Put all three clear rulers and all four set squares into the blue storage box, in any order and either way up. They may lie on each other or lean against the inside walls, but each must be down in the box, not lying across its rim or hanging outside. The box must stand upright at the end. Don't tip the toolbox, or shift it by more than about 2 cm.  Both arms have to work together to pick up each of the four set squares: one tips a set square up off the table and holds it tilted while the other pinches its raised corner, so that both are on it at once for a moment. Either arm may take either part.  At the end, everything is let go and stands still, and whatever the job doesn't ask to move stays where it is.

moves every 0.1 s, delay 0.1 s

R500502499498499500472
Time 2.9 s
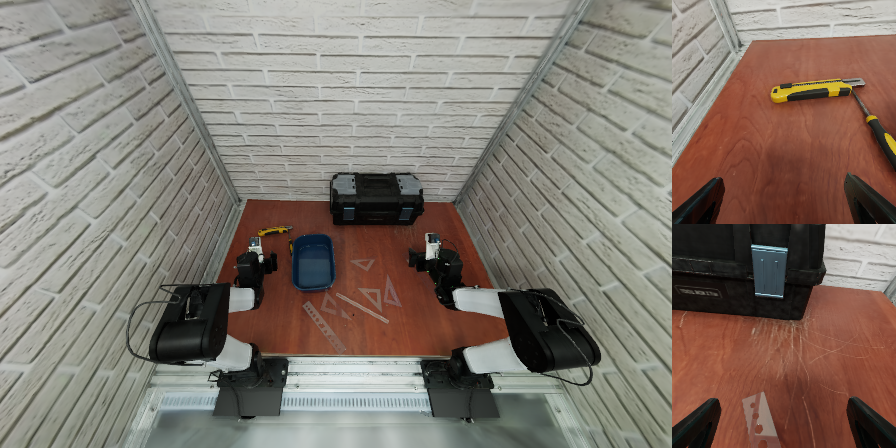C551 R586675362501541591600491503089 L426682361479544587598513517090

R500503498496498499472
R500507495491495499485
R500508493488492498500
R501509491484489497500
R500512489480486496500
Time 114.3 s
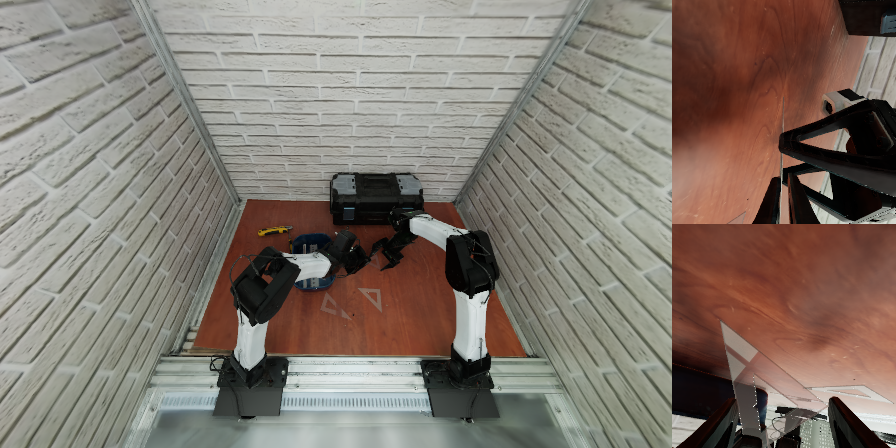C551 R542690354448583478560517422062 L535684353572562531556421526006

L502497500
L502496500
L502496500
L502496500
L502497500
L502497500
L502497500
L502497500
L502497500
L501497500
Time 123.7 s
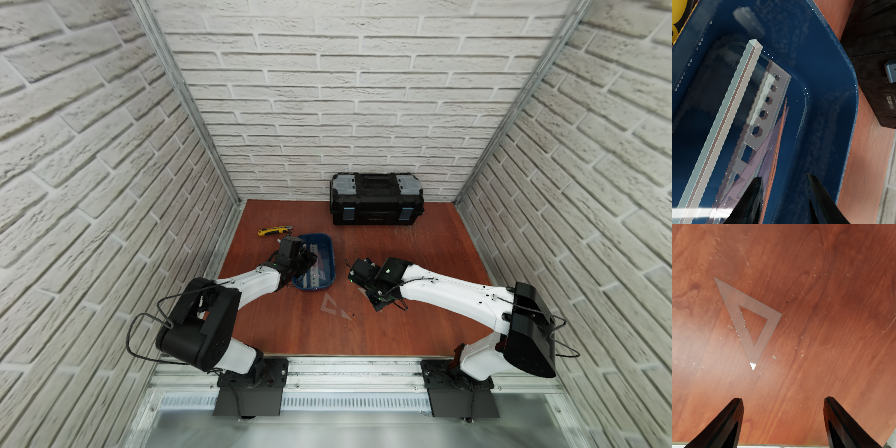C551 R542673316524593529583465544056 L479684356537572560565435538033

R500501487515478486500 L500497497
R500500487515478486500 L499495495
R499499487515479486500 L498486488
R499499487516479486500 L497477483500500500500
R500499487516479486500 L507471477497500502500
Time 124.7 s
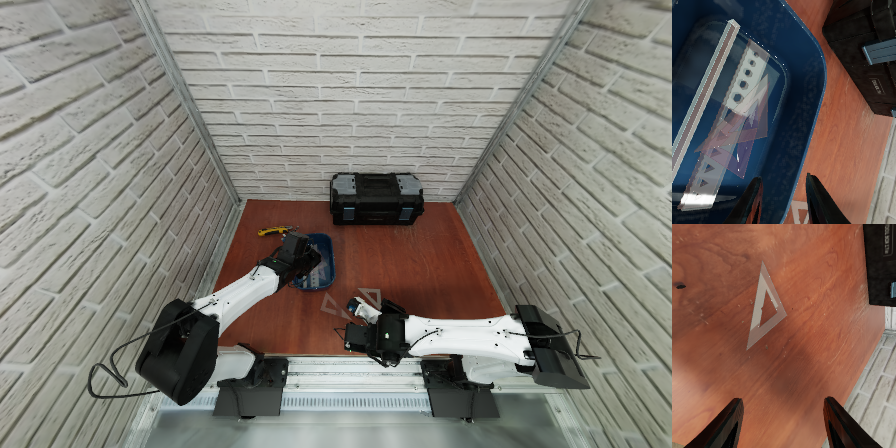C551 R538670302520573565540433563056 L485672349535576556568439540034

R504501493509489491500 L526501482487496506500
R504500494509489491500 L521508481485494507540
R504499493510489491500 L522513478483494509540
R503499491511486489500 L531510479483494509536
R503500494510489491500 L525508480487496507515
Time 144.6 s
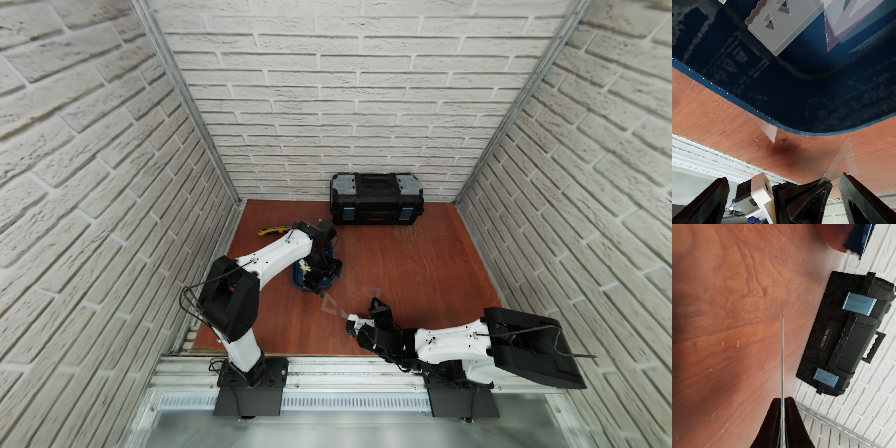C551 R534684315493543590475412540001 L495675323529593479560499580083

R497489498499500502500 L465493506507487502500
R494484498 L463494504507486502500
R492480499499500503500 L455495503507484502500
R494485498 L463494503506487502500
R491485502497500502500 L465494503507487502500
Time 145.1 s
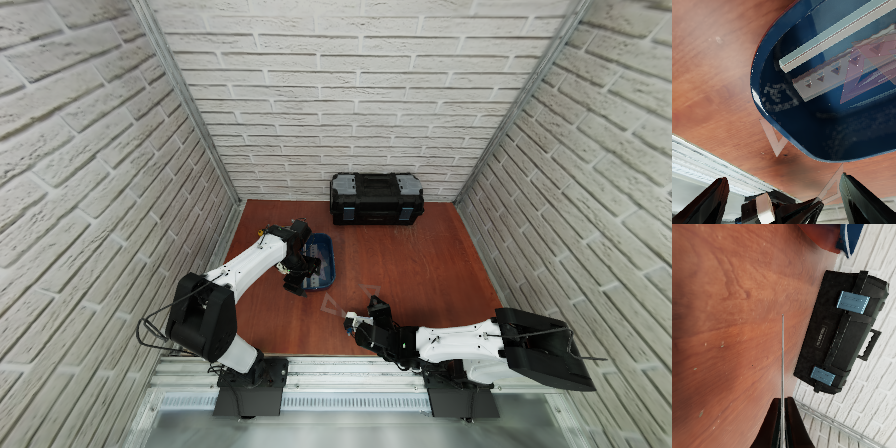C551 R532680315493543590478411541001 L479674324530595488544497590083

R486484506495500502500 L463496502506487503500
R480478510494500504500 L454497500506484503500
R484483508495500504500 L463496501506488503500
R483487511493500503500 L463496500506489503500
R480489514492501503500 L461496500505489504500
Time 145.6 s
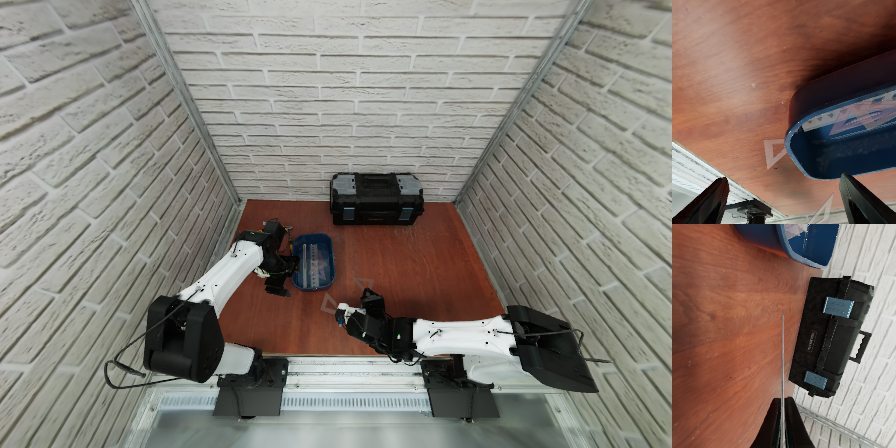C551 R526671319492545589483411543001 L465672325530595498527494596083

R472485520491501505500 L453497499505486504500
R477490515492500504500 L463496498505490504500
R477495514491500504500 L464497496504491504500
R475500515490500503500 L462497495504490504500
R469498520489501505500 L454497495504487504500
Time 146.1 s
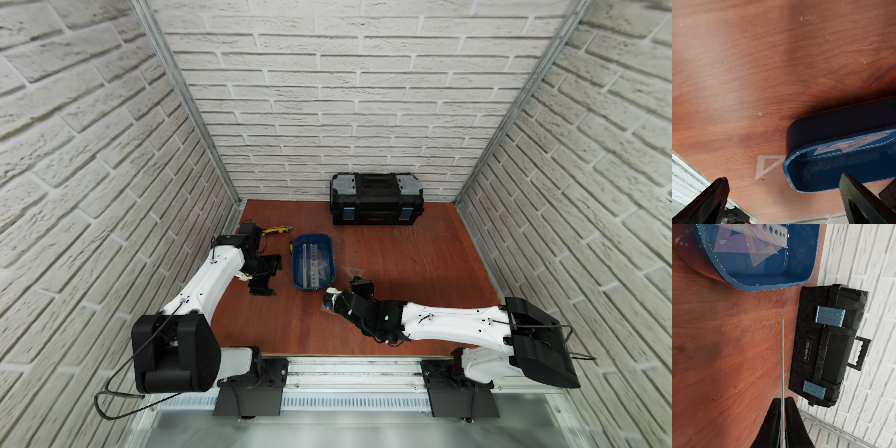C551 R516664327492550586491413549001 L450671326528596506510491599083

R476499515491500505500 L464498495504490504500
R475502515491500506500 L465497496504491504500
R473507516490500505500 L462497496504491504500
R466508522489501506500 L454497496504487504500
R473507516491501506500 L465496496504491504500
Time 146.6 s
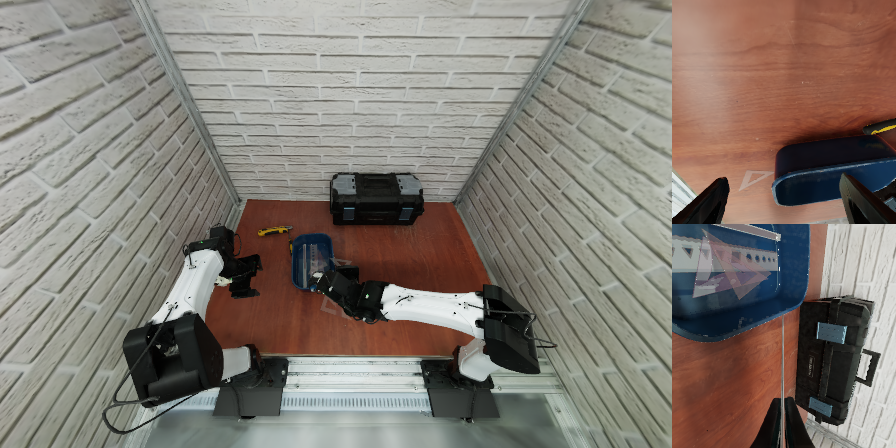C551 R505662335491556582499417556001 L434670326524596514492488599083

R473508515491501506500 L469496498504493504500
R471510516490501507500 L469495499504493505500
R465511522489501508500 L463494500505490505500
R465512524489502508500 L468494502505492505500
R465513523489502508500 L474494504504495505500
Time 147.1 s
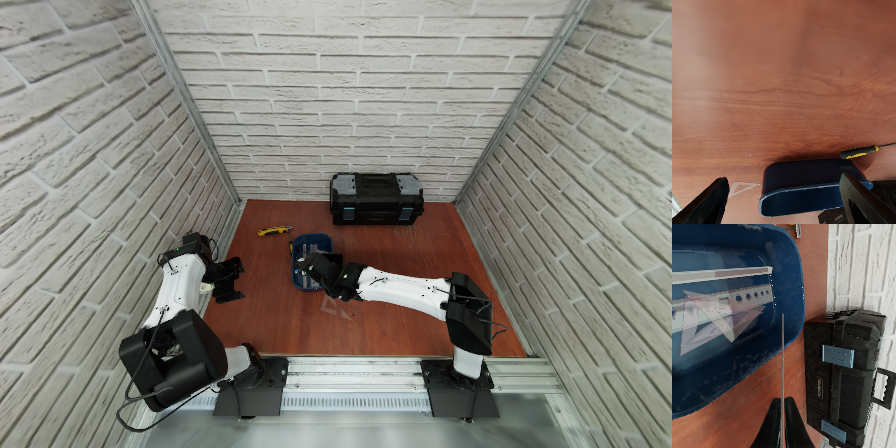C551 R492662345489562578509423563001 L422670324521596519477486596083

R470513517489501506500 L481495505504497505500
R475520513490500505500 L486496506503498504500
R479527511490500504500 L489496505503499504500
R485535507492500503500 L491496505503500504500
R490538503493499502500 L491496505503500504500
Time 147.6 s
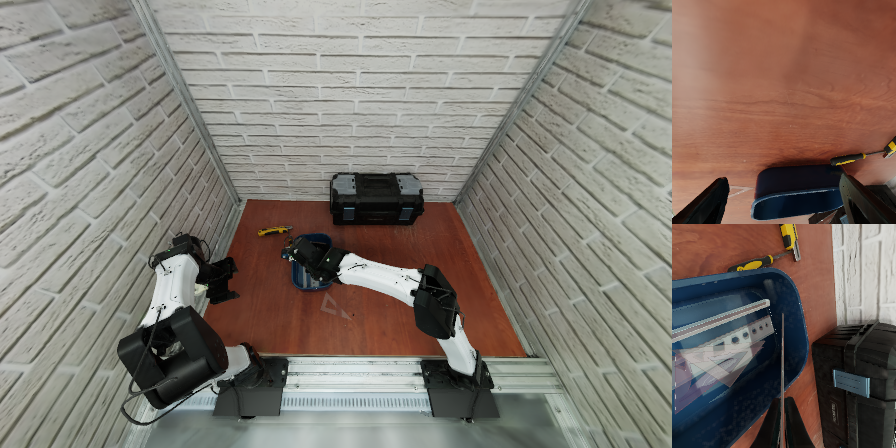C551 R481666354487567573517429568001 L418670324519596520474486595083

R494535500495499502500 L491495505503500504500
R494524499497499503500 L491495505503500504500
R495522500498499503500 L492496504503500504500
R496522500498498502500 L492496504503500504500
R497524499497498502500 L492496504503500504500
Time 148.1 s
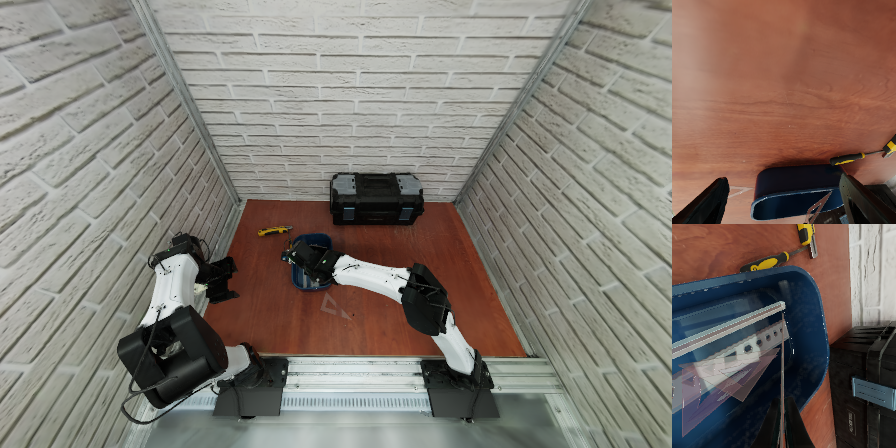C551 R480674354487569571519431570001 L418670324519596520474485595083

R497525499497498501500 L492496504503500504500
R497524499497498501500 L492496503503500504500
R497523499 L492496503503499504500
R498522499 L493496503503499504500
R498520499 L494497503503500504500
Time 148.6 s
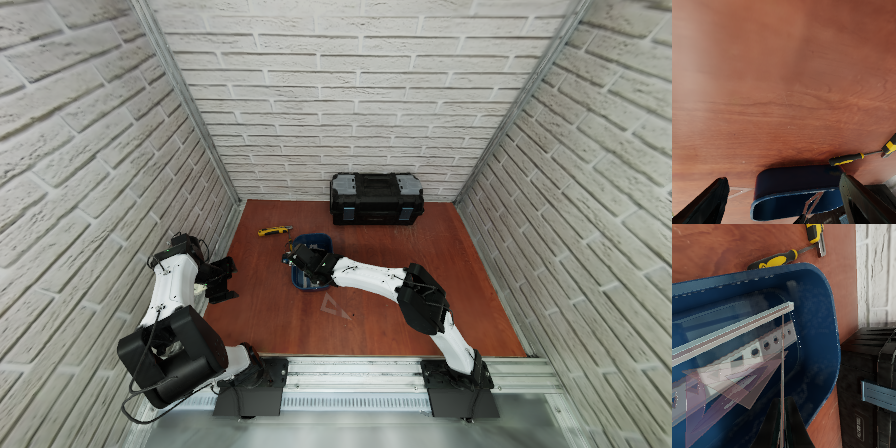C551 R480678354486569571519431570001 L417670325519596521474485595083

R498518499 L495497503502500503500
R498516499 L495497503502500503500
R499515499 L495497502502500503500
R499515498 L495497502502500503500
R499515498 L495497502502500503500
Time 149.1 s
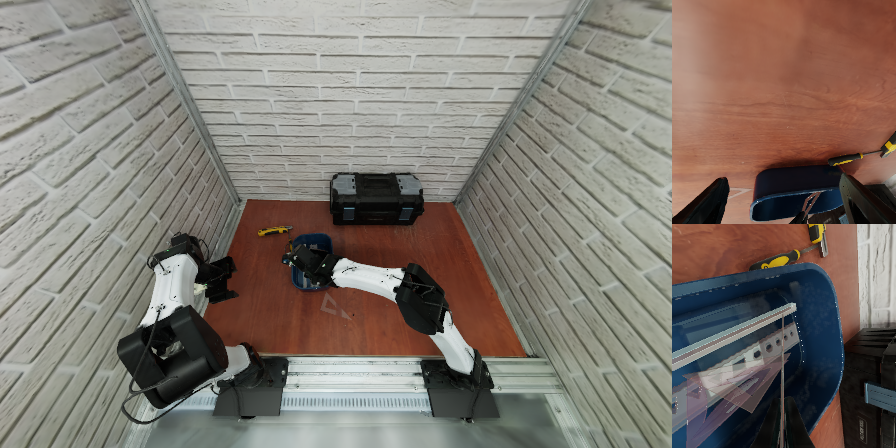C551 R479679354486569571519431570001 L417670325519596521474484595083

R499515498 L495497502502500503500
R499515498 L495497502502500503500
R499515498 L495497502502500503500
R499515498 L496497502502500503500
R499515498 L498497502
R499515498 L499497501
R500513499 L499497501
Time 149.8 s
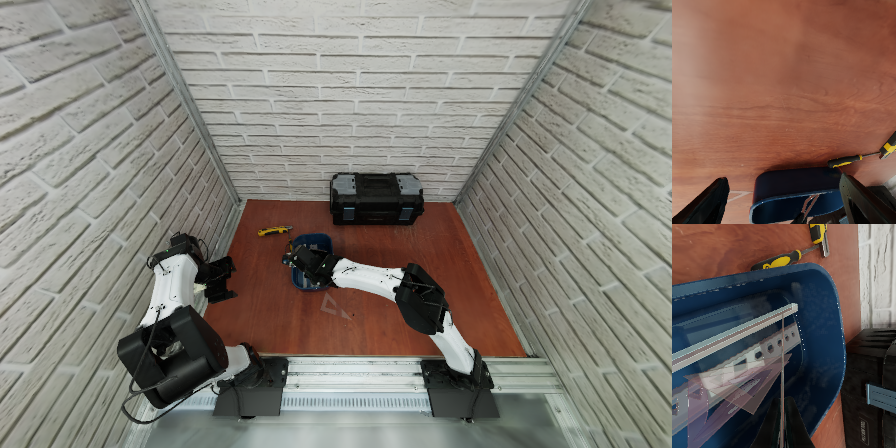C551 R479680354486569571519432571001 L416670325517596521475484595083

R500508499 L499497501
R499502500 L500497501
L500497500
L500497500
L500497500
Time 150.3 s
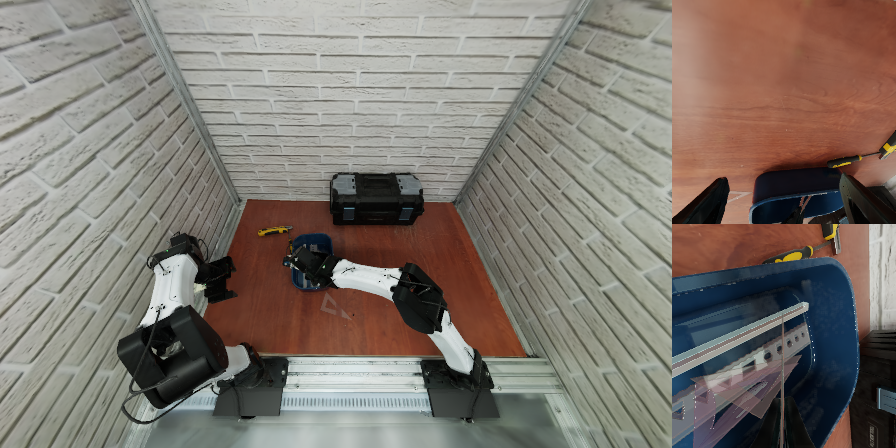C551 R479683354485571569518433572001 L416670325517596521475483595083

L500497500
L500497500
L500497500
hold
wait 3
R500500500501500500533 L500494501500501500495
